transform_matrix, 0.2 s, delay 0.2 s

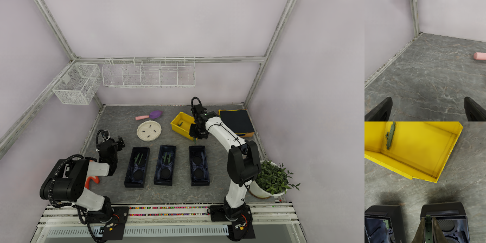R 376 -147 129, 26 16 -95, -17 -96 -21, 10. L 378 361 96, 87 38 -31, 39 -92 -3, 92. Camera -121 -68 877, 63 0 -78, -1 -100 -1
right matrix: 0.950 -0.168 0.264 0.376 -0.214 -0.964 0.157 -0.147 0.228 -0.206 -0.952 0.129; gripper: 0.010
left matrix: 0.294 0.388 0.873 0.378 0.092 -0.921 0.378 0.361 0.951 -0.031 -0.307 0.096; gripper: 0.092

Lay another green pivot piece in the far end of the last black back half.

right matrix: 0.938 -0.058 0.343 0.309 -0.127 -0.975 0.181 -0.149 0.324 -0.213 -0.922 0.081; gripper: 0.004
left matrix: 0.293 0.388 0.874 0.378 0.092 -0.921 0.378 0.361 0.952 -0.030 -0.306 0.096
